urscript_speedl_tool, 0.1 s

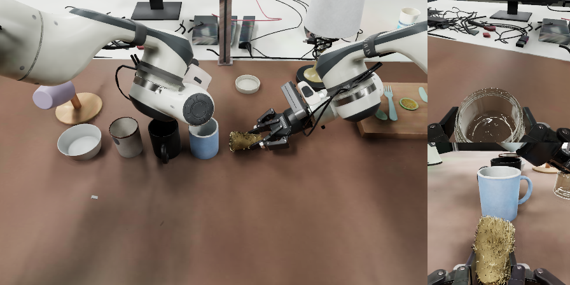R 101 655 571, -88 46 -15, -17 1 99, 42. L -137 612 739, -29 51 81, 94 1 33, 83. Camera 676, -1 76 65, 100 1 0

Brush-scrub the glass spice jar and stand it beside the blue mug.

speedl(in_tool([0.093, 0.001, -0.179, -0.06, -0.12, 0.57]), a=5) # right
rq_move(251) # right
speedl(in_tool([0.108, 0.033, -0.149, -0.14, 0.08, 0.98]), a=5) # left
rq_move(130) # left
